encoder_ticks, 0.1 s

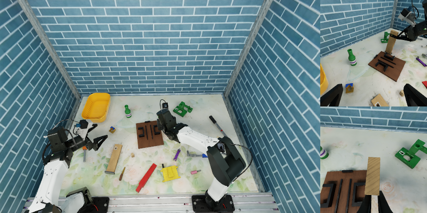R joints 37 97 64 -8 22 18, 413 -81 148, 78 11 -61, 14 -99 0, 11. L joints 18 56 35 -12 59 28, 289 248 225, 68 -68 -27, -71 -71 2, 92. Camera -126 -45 914, 64 -1 -77, -2 -100 0
2466,3152,2777,1960,2304,2252,11,2256,2680,2448,1912,2722,2361,92

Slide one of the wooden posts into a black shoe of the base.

2476,3167,2761,1996,2296,2256,0,2256,2680,2448,1912,2722,2361,92
